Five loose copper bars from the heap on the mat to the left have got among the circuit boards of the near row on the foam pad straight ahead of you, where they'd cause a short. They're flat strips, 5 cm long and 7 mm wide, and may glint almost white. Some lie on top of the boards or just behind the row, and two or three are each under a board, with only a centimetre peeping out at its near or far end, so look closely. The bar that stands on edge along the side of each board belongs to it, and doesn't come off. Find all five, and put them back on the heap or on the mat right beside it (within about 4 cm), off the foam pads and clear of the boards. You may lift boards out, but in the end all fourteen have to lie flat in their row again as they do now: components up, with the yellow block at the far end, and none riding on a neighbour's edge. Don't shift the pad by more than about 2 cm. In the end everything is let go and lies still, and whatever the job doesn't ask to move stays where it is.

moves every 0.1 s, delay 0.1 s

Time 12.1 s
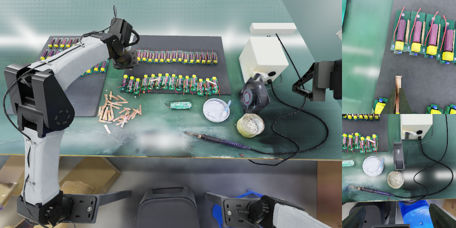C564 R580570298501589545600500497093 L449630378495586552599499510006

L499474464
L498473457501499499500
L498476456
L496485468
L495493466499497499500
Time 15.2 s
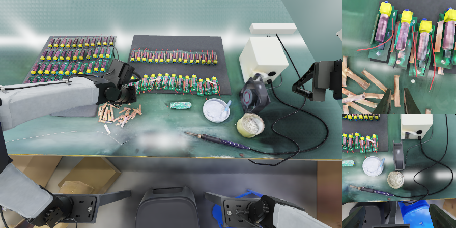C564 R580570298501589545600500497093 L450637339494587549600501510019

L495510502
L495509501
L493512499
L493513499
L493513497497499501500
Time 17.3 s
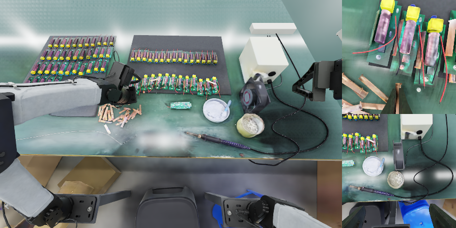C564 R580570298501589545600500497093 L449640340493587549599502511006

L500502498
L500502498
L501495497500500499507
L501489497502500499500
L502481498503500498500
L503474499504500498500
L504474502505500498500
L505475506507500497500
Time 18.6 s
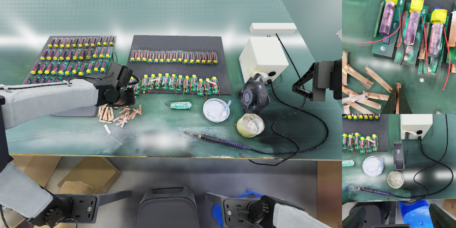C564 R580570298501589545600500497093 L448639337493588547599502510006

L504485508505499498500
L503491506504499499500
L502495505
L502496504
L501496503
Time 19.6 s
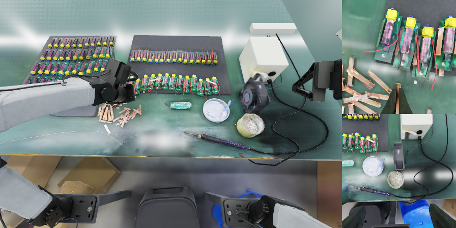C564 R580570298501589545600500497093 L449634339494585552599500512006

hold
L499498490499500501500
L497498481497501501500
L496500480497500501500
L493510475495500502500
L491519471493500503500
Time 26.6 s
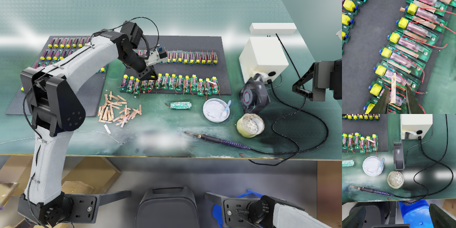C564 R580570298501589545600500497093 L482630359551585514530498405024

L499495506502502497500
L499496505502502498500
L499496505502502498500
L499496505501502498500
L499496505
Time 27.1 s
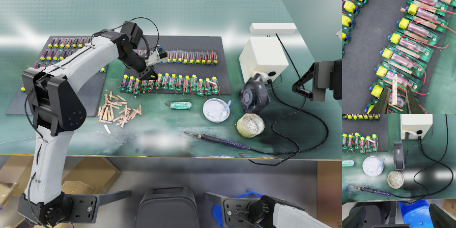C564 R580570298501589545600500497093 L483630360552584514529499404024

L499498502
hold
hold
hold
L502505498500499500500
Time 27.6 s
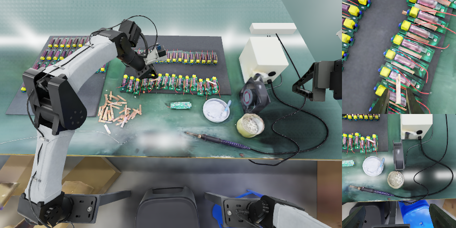C564 R580570298501589545600500497093 L482629361553583514528499404024

L503509497500498500500
L502510495
L500508493
L501502496
L501502496
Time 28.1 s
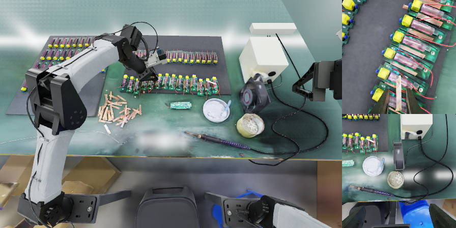C564 R580570298501589545600500497093 L482634361553583515528499404024

L500501496
L500500496
L501501496
L501502496
L500502495
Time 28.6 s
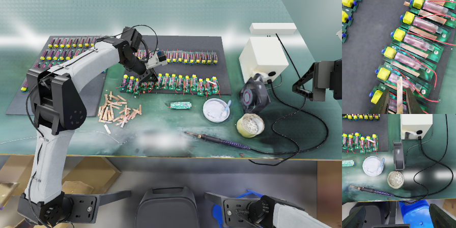C564 R580570298501589545600500497093 L482635361554583515528500404024

L500501494
L500501494
L500501494
L500501494
L500501495
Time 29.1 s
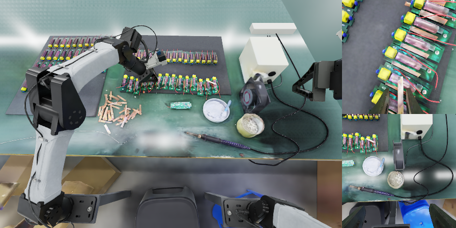C564 R580570298501589545600500497093 L482636361554583516528500404024

L500501495
L500501496
L500501497
L500501498
L501501498
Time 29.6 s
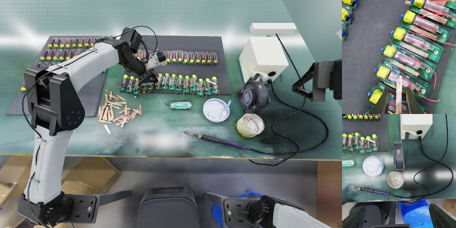C564 R580570298501589545600500497093 L482636361553583516530499405025

hold
hold
hold
L501500499500500500482
L501500499500500500482
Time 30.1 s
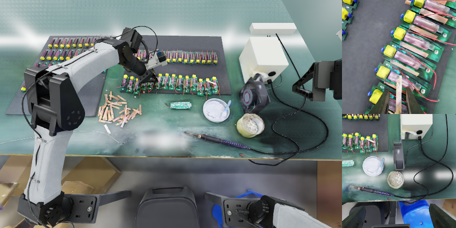C564 R580570298501589545600500497093 L482636360553583516530499405019

L501499501501500499493
L500498502
L500498502
L500498502
L500490502502500499500
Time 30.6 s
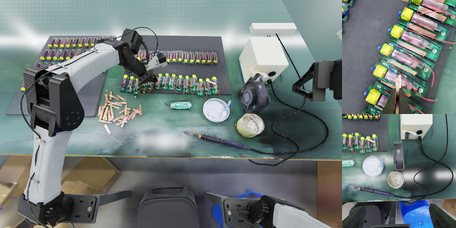C564 R580570298501589545600500497093 L482636360553584515530499405006

L499482503503500498500
L498473503505500497500
L498464504506500496500
L499464506506500496500
L499468508506500496500
L499475507505500497500
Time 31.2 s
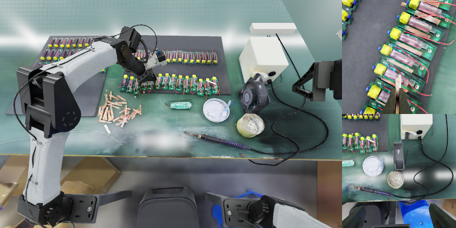C564 R580570298501589545600500497093 L482633359553583516530500405006

L499479507504500497500
L499479507504500497500
L499479507504500497500
L499479507505500497500
L501480506505500497500
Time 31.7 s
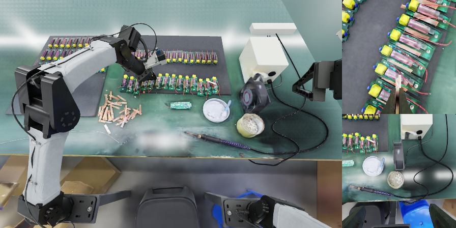C564 R580570298501589545600500497093 L482632359553583517530500405006

L501485505504501498500
L500494504
L499502503
L498504502
L498505502
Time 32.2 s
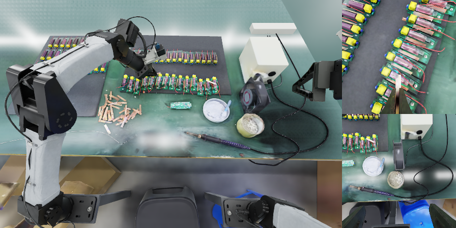C564 R580570298501589545600500497093 L482626360555581520530503404006

L498504502
L499505501
L500505500
L500505500
L500505500
L500505500
L500506499
L500506499
L500506499
L500506499
L500506499
L500505499
L494500494
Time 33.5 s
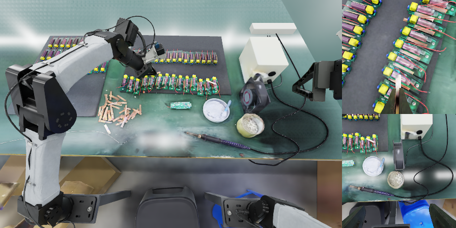C564 R580570298501589545600500497093 L482626360555581520529504404006

L488494488
L479492478498499501500
L472481472
L469470472503500498500
L468468471504501498500
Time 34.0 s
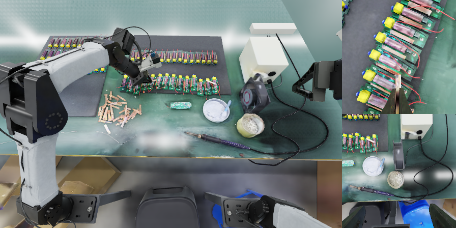C564 R580570298501589545600500497093 L475631353553583516530499405006

L476475476503501498500
L477483474
L476488470
L474487468501502500500
L473490470
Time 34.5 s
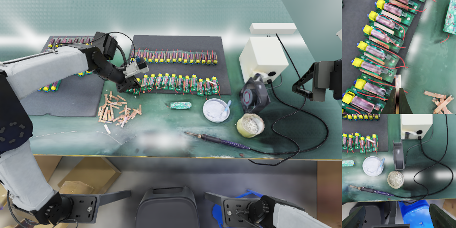C564 R580570298501589545600500497093 L464628343553583516531499405006

L475496472503501499500
L479500474
L486506480
L492507486
L496507488
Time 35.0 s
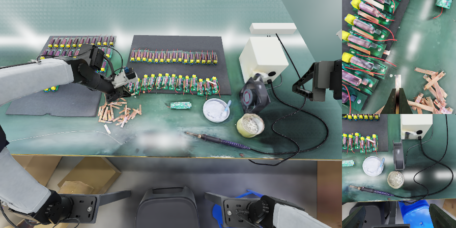C564 R580570298501589545600500497093 L455632335553583517531500405006

L496505489
L497504491
L497500492
L498500493
L499502493
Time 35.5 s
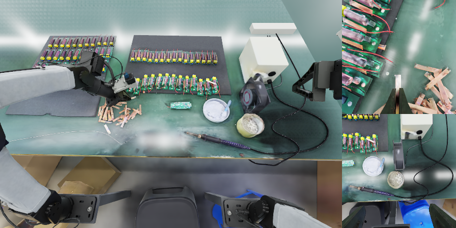C564 R580570298501589545600500497093 L454636334553583518530501405006

L499504493
L498507492
L498508491
L498507491
L499506491497501500500
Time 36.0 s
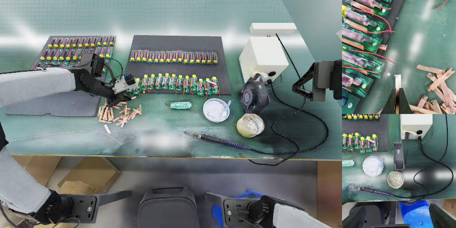C564 R580570298501589545600500497093 L454637334554582520530503405006

L499505491497501500500
L499505492
L499504492
L499504492
L499504492
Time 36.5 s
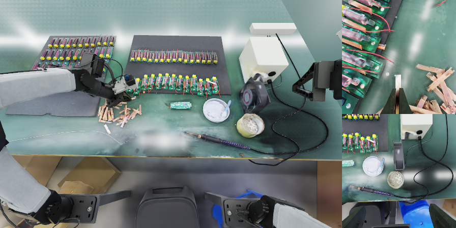C564 R580570298501589545600500497093 L454637334554582519530503405006

L499504494
L499503495
hold
hold
hold
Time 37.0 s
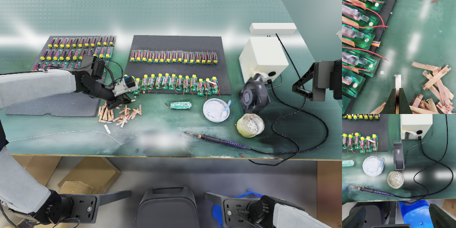C564 R580570298501589545600500497093 L454638332554583517529500404006

hold
hold
R491504506501497501500 L500499501500500500513
R482509512502494501500 L500499501500500500513
R472515518503490503487 L499491499501500500507
R467518518503488504487 L499484498
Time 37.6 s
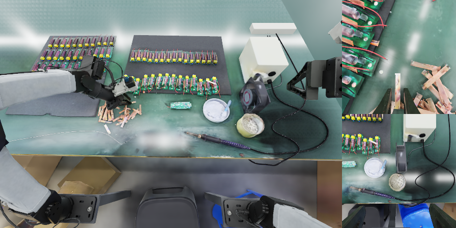C564 R577571301500588547600500502089 L454638332554583516529500404018

R465518519504488504494 L498477498
R463518519504487505491 L501468501504496499500
R462518518504487505491 L503460505506492498500
R462518518503487505495 L504459504506489498500
R471515512501490504500 L504470502504490499500
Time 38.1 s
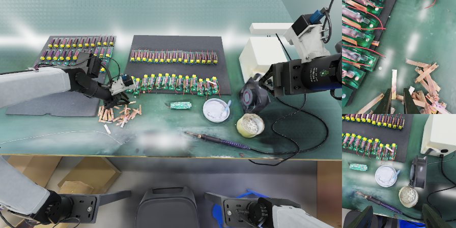C564 R564578311488584552598502519072 L453632330554582518532499405018

R471517513501490504490 L504479504503488499500
R469520517501488505491 L506484505502486500500
R463524520501486505495 L506484504502483500500
R471521514499489504500 L505483505503486500500
R470521513500488503491 L504484506503485499500
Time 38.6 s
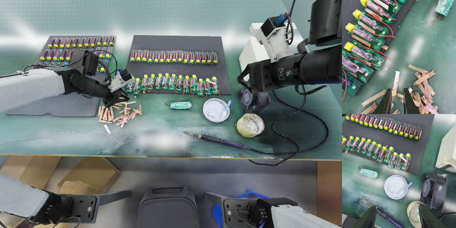C564 R552584318477581554595505532062 L454627331552581526545500411018

R468520516502487503491 L505486507503483499500
R462523519502485503495 L506487507503481499500
R471522511500487502500 L504487505503485500500
R471522511500487503491 L503486506503484500500
R468520515502486503491 L503487508503483499500
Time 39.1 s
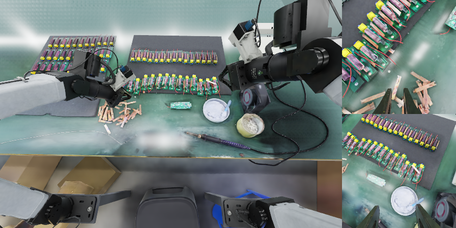C564 R541590326467577554589506545051 L456626333547581536559501420018

R461524518502484503495 L505486509504481499500
R469523510500487502500 L503487507503484499500
R470523510500487502491 L503487507504483499500
R468520514502486503491 L503487509505482499500
R462524518502484503495 L504487509505481499500
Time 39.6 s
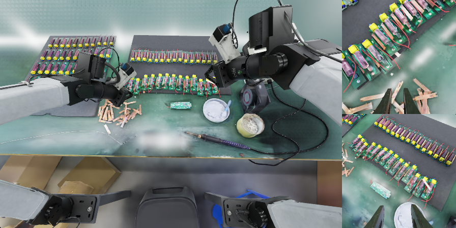C564 R530596334457573553582507557038 L457626335541580544572501431018

R470519512501486502500 L502487507504484499500
R469514514503486503491 L501486508504483499500
R465507520507485504491 L502486509505482499500
R460509523507483504495 L504486510506480499500
R468510514504486503500 L503487508505484499500
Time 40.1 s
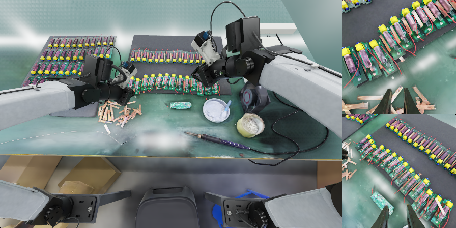C564 R518604341447570548572507569027 L459626337534579552583502444018

R468510515504486503491 L501489508504483499500
R465508519506485504491 L501490510505481499500
R459511523507483504495 L504490512505480498500
R467512514504486503500 L503491511505483499500
R467512514504486503491 L503493513505482499500
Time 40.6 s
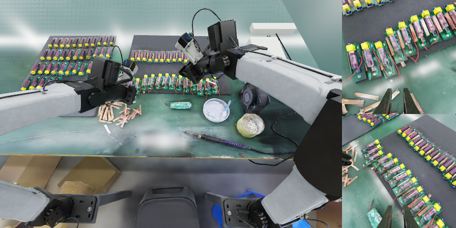C564 R506611348438566542560506580018 L460625338525578558591502459018

R465509518506485504492 L504494515505481499500
R460511522507484505500 L507493516506480498500
R468512513505486504500 L506489517506483498500
R467514512504487503500 L507489519507482498500
R464512515505487504500 L508492521507480498500
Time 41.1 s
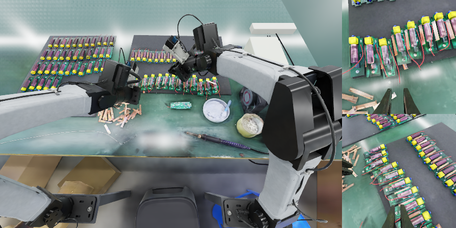C564 R495617355430562535548504588009 L461627339515578561597502475018

R460513517505487504500 L510496519507480498500
R458519513503488503500 L512505520507482499500
R458519512502491502500 L513511521507485499500
R466516508502493502500 L511509520506488499500
R470514506501495501500 L507500514506491499500
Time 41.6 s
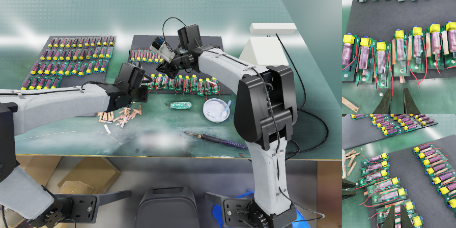C564 R481622363425558530538501593009 L465634343504577564600502491018

R474512506500497501500 L505489513507494499500
R475512506 L506484512507495498500
R479513504 L506485511506496499500
R482514503 L506485511506496499500
R486513504 L506485511506496499500
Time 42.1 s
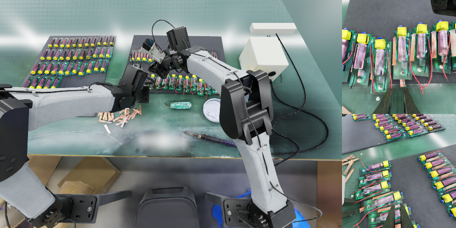C564 R472625365423557528534500594009 L465636345502576565600502494018

R487512504 L504490507505497500500
R488512503 L502495504503498500500
R488512502 L500498502
R488512502
R489512502
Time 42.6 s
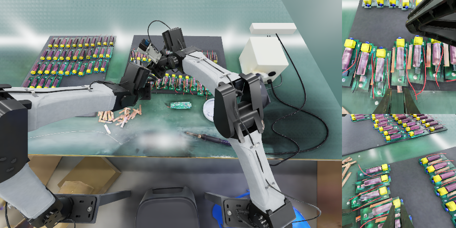C564 R469626367423557528534500594009 L466633347500573568600502497018

R492511501
R494510500
R495509500
R495509499
R496510499
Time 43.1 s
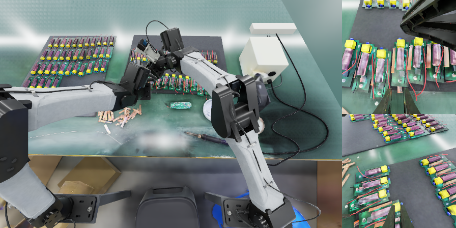C564 R468627367423557528534500594009 L466633347500573569600502498018

R496510499
R496509499
R497505499
hold
R500498501
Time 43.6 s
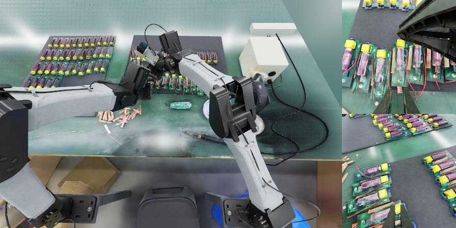C564 R466630367423558528534501594009 L466633347500573569600502498018

R501498501
hold
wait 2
R500506501 L501506500500498500500
R500511501 L501510500500496500500
R499513501 L501511499499495500500
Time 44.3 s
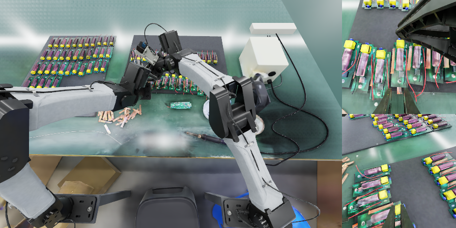C564 R466630367423558528534501594009 L466633347500573569600501498018

R500516500 L499510499500495500500
R500517499 L498506500501496500500
R500517499 L497506500501497501500
R501518497 L496506499
R501520497 L496508498
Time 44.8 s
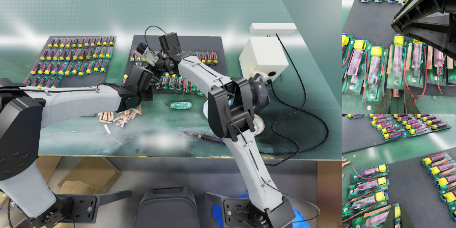C564 R466631368423556529534499594009 L467637347499573568600501500018

R501520497 L496508498
R501519496 L496508498
R502518496 L495508497
R502516496 L495506496
R501514496 L495505496
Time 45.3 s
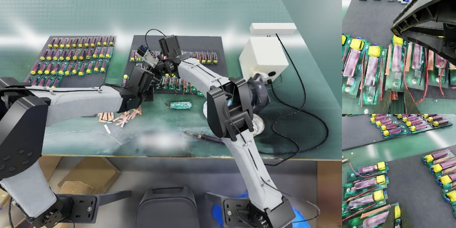C564 R466634368423556529535499594009 L468638348499573569600501500018

R501513496 L495505496
R501513496 L495505496
R501511497 L495505496
R501506498 L496505496
R500503499 L497505496
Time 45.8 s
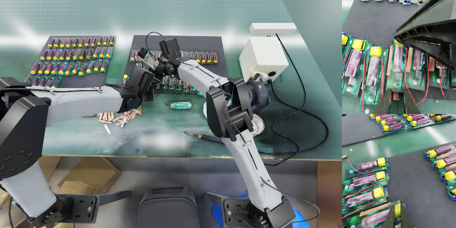C564 R466636368423557528535500594009 L467638348498572569600501502018

R500503498 L497505496
R500503498 L497504497
R500502498 L498502498
R501502498 L498501499
R500502498 L498501499
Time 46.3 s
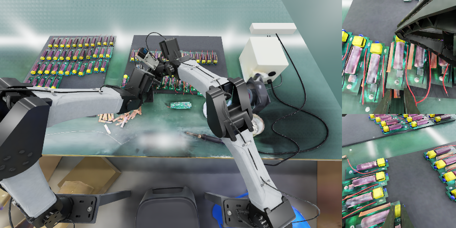C564 R466636368423557528535500594009 L467639347498572569600502502018

R500502498 L498501499
R500502498 L498501499
R500502498
R501502499 L498501499
R501502499
R500502499 L499501499499500500487
R500502499 L499501499499500500487
R501502499
R501502499
R501502499
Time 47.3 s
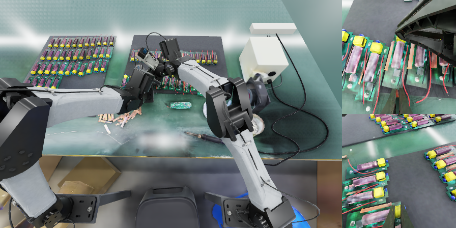C564 R466636368423557528535500594009 L467639347497572569600502502006

hold
L501499499
L502497498
L502495497499500499500
L502493495497500499500
L502491492495500499500
L504489491493501498500
L505489491493501497506
L507487493493500496500
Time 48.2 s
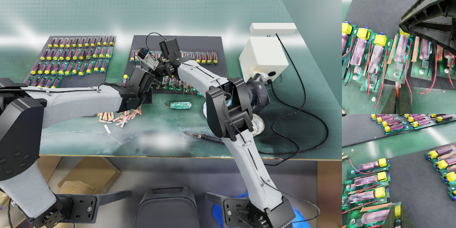C564 R466636367422557527534501594009 L465639344495577563600505503006

L507486492493500496500
L508485492493500495500
L509483493494501494500
L510481494494501494500
L511479494495501494500
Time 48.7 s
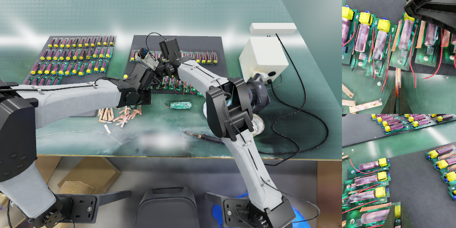C564 R466636367422557527534501594009 L464638339492585553600507503006

L513478495495501493500
L513472494495501493500
L514466494496500492500
R501494501501500500500 L516464505502500491500
R501489501502500501500 L518465512506500491500
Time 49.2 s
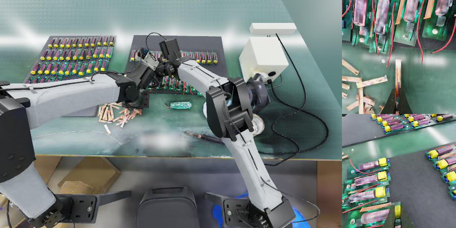C564 R466637367422557527534501594009 L463639331491593537600509502006

R502485502503500501500 L517467516508500492500
R502482502503500502500 L515468516509500493500
R501480503504500502500 L515469516509500493500
R501477504504500502500 L514470516509500493500
R501474505505500503500 L513473513508500494500
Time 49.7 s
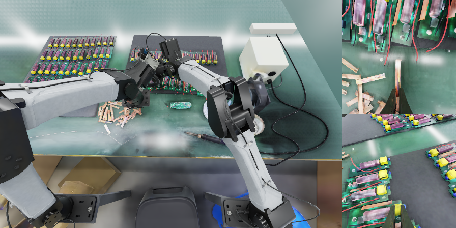C564 R466636366423558527534501594009 L464636332494593537600506502006

R500471505506500503500 L509482509505500496500
R500469506506500503500 L505493504
R500470507506500504500
R500469507506500504500 L500503500
R500470507506500504500 L500503500
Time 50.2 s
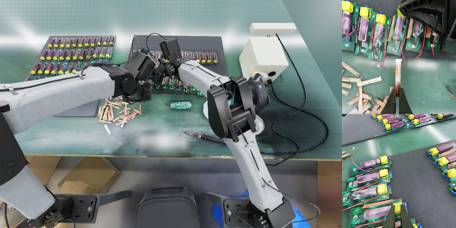C564 R467636366423558527534501594009 L467629335498590543600501503006

R500470507506500504500 L500503500
R499470507506500504500 L500502500
R499470507506500503500 L499503500
R499471507505500503500 L499502500
R499471507505500503500 L499502500
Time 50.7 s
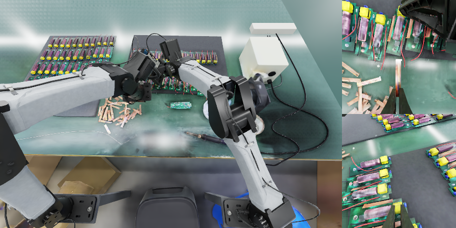C564 R467636366423558528535501594009 L467629335498590543600501503006

R498472506505499503500 L499502500
R498476505505499503500 L499503499
R497483504504499502500 L499502500
R498491502 L499502499
R499498501 L499502500
